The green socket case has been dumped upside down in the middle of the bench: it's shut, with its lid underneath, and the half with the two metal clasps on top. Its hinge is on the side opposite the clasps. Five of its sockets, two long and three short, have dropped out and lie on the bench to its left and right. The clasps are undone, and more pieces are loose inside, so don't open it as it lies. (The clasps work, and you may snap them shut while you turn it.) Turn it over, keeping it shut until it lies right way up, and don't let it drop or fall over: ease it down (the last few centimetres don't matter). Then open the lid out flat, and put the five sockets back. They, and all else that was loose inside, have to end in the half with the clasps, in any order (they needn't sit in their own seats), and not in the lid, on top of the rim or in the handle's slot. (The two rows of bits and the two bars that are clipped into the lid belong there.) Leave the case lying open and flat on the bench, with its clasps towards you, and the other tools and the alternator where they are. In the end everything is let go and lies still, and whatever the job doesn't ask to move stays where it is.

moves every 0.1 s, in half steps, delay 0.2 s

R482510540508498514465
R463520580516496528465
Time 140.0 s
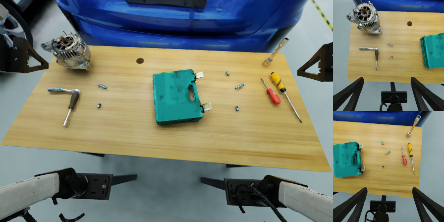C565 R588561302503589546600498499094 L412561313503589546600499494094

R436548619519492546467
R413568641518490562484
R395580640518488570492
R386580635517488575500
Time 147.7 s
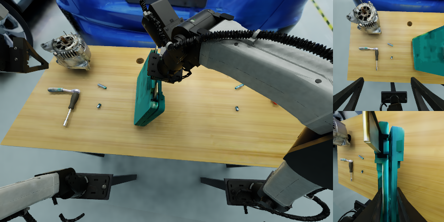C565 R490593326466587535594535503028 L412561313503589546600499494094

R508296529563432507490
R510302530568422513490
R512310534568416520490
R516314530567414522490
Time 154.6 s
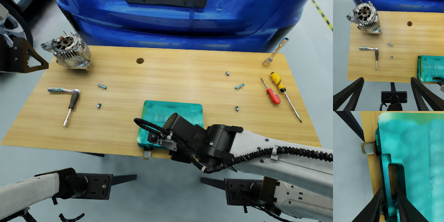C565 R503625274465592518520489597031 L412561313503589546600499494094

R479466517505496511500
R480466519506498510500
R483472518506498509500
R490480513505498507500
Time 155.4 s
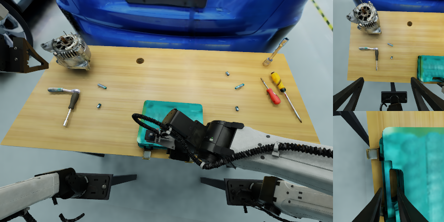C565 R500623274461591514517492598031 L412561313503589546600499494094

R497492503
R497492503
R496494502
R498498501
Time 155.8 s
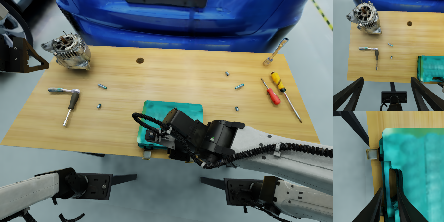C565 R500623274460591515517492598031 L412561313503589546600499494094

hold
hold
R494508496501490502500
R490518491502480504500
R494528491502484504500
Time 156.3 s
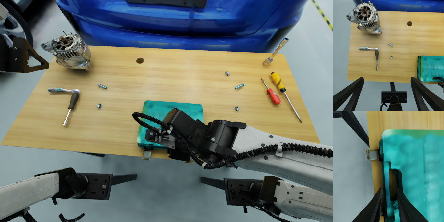C565 R500622274460590515516491598031 L412561313503589546600499494094

R501540493500490500500
R511548491498496494500
R515548490496498491500
R515544490494498491495
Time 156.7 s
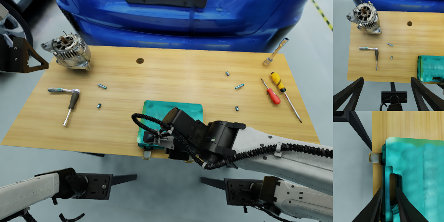C565 R498622274455588514511489599031 L412561313503589546600499494094

R515544490494500491495
R515548490494500491492
R515550490494500490492
R517552489494500490492
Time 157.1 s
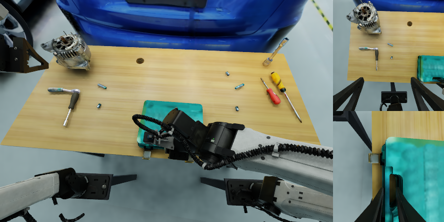C565 R497622275454588515510489599026 L412561313503589546600499494094

R521552487493500488495
R521548487494500490500
R519546488494500490500
R519544488494500490500
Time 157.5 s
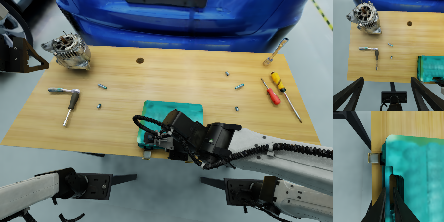C565 R497624275454588515510489599016 L412561313503589546600499494094

R521544487493500488500
R521544487493500488500
R521544487493500488500
R523542487493500488500
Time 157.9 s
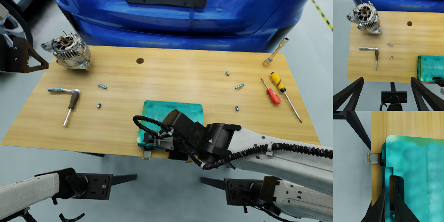C565 R497624275454587515510489599016 L412561313503589546600499494094

R527542487494500485500
R531542485493500483500
R531542485493500483500
R531542485493500483500
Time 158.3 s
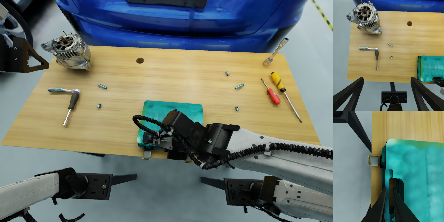C565 R495624275451586515510489599016 L412561313503589546600499494094

R533542485493500483500
R533542486492502481500
R500500500500500500500
hold
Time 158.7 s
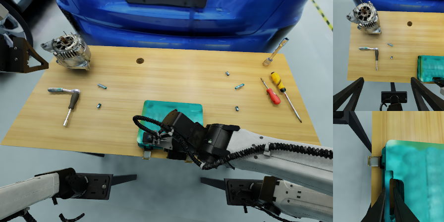C565 R495624275451586515510489599016 L412561313503589546600499494094

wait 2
R511492495498500494515
R519484492495500487515
R532484487492502481508
R534476488494502481500
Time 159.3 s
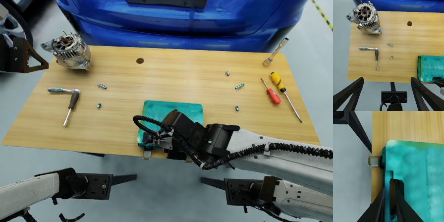C565 R496625275452586514510489599026 L412561313503589546600499494094

R516472498501502491500
R502470506
R492466512508500503500
R488464513509500507500
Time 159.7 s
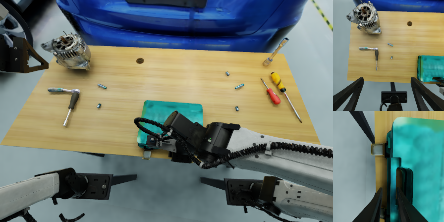C565 R501627271461592509509495599030 L412561313503589546600499494094

R486464514509500507500
R486464514509502507500
R486464514509502507500
R486464514509502507500
R488464513507502508500
R491472510507500506500
R498486505
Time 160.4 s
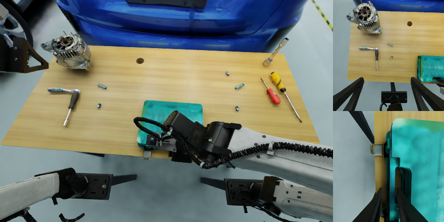C565 R501626272461592509509494599030 L412561313503589546600499494094

hold
R504504498
hold
hold
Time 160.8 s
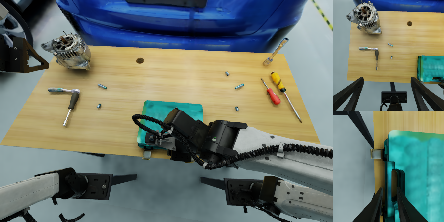C565 R500622273458590512510491599030 L412561313503589546600499494094

hold
R496510502
R493518503500500504500
R494528502
R496538500499500503500
R503544497
R506542493496500495500
R504536494497500497495
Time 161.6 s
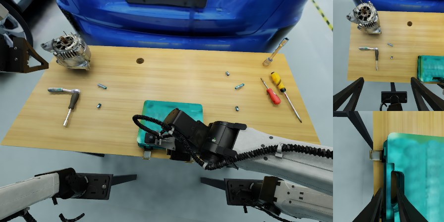C565 R499623274457589513509490599030 L412561313503589546600499494094

R503532497497500497495
R503534497497500497492
R505536496497500497492
R506540493497500497492
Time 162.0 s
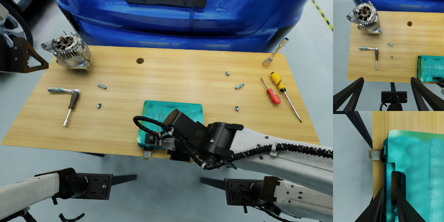C565 R499624274457589513509490599025 L412561313503589546600499494094

R508542493496500495500
R508538493496500495500
R507532495
R507530495
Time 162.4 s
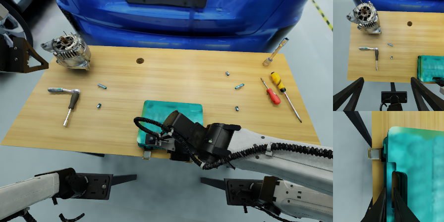C565 R499626274457590513509490599016 L412561313503589546600499494094

R507528495
R507530495
R507524495
R503514497
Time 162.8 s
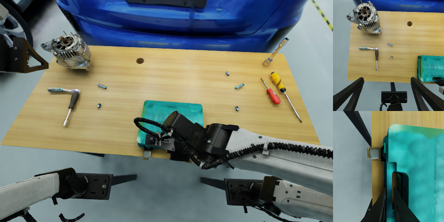C565 R499628274458590513509490599016 L412561313503589546600499494094

R501508497
R505508496
R505508496
R507508495
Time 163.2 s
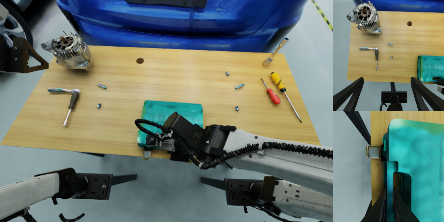C565 R499629274458590513509490599016 L412561313503589546600499494094

R506508493
R507508495
R507508495
R507508495
R507508495
R507506495
R507506495497500497495
R507504495497500497495
R510500492496500495494
R511496489495498493495
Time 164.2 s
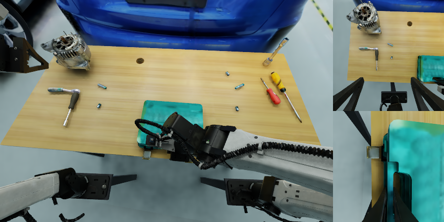C565 R499629273457590513509491599014 L412561313503589546600499494094

R518468486488498492495
R524436486481496490495
R524398497475496491495
R522366513474496495506
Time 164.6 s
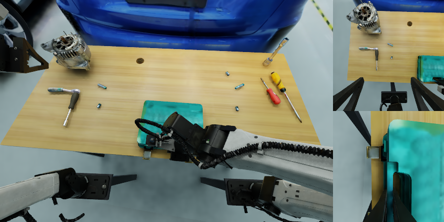C565 R499629273458590511509492599011 L412561313503589546600499494094

R518348538487496499500
R514342561501496502500
R512350584510496504500
R510360599517496504506
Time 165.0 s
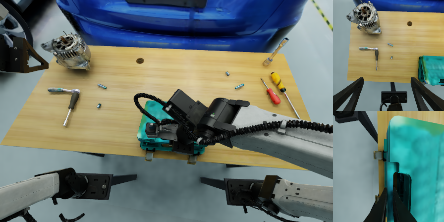C565 R502615275462592495509509599012 L412561313503589546600499494094

R511374618524496505500
R511384638531496507500
R510400658540496508500
R510412673545498505506
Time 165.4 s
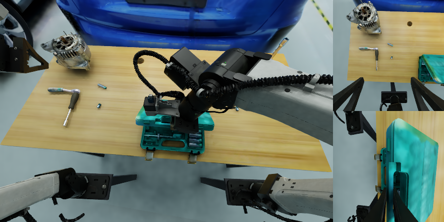C565 R503599285462592490509514599014 L412561313503589546600499494094

R508430669550498506500
R506446664550500506500
R505464625545500504514
R503476592537500500509
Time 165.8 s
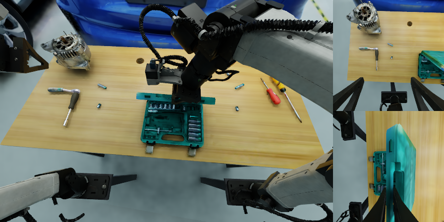C565 R504591301460592495509510599014 L412561313503589546600499494094

R501482556526500500500
R495466530521498504500
R495464524517498504500
R494464522517498504500
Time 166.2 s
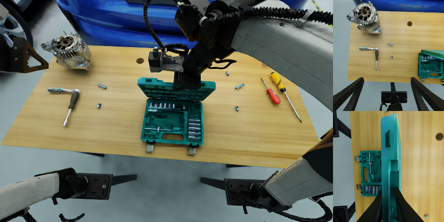C565 R505591315461592506510498599023 L412561313503589546600499494094

R495466519515500505500
R494482513510500504500
R498498505506500504500
R498498501503500503495
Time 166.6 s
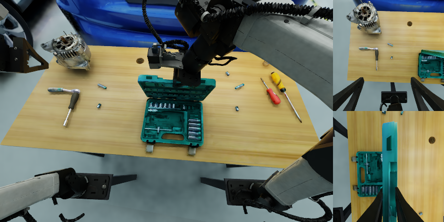C565 R505588317461591511509492599023 L412561313503589546600499494094

R501500497501500502495
R503500492498500501492
R503502492498500501492
R503502492498500501493
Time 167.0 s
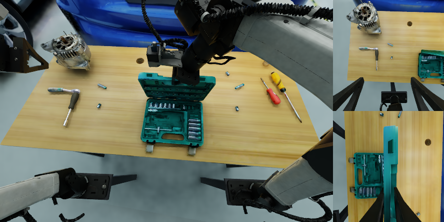C565 R504588319460590514509489599017 L412561313503589546600499494094

R504502490498500501495
R504500490498500501495
R504502490496500502495
R504502490496500500495
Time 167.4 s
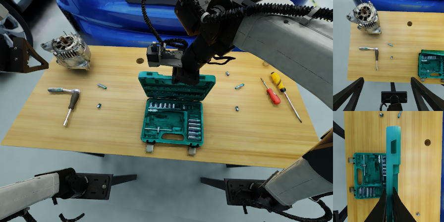C565 R504588319459590514509489599010 L412561313503589546600499494094

R507500527502500499506
R508498563510498498500
R512506610519498499500
R514518641523500499500
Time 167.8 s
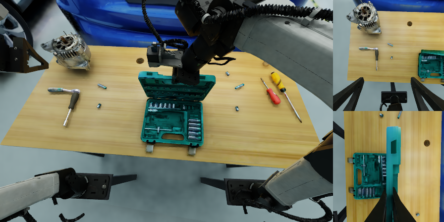C565 R504588319459590515509488599010 L412561313503589546600499494094

R514538656529498497500
R512556668536498494500
R512582668539500491506
R510604664540500488500
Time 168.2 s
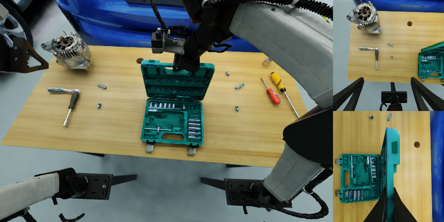C565 R505588332456588518510485598012 L412561313503589546600499494094

R509626645534500488506
R508640620527500487500
R508644583513500488500
R505640554500500489500
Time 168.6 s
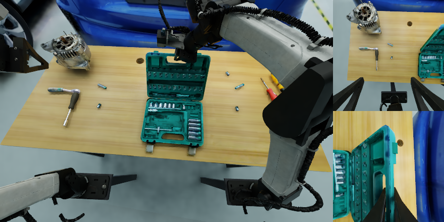C565 R508599357456582536511465593013 L412561313503589546600499494094

R502632527491500493500
R499628509486500493506
R497622493483498494500
R495620483483498494500
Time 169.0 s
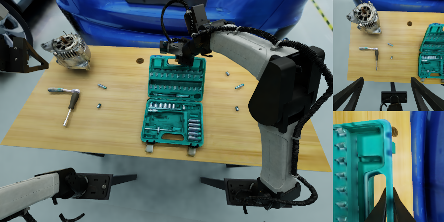C565 R510615370460580543511457590010 L412561313503589546600499494094

R494602474481496495500
R494586468479496496500
R493572466479496496518
R493564466481496495518
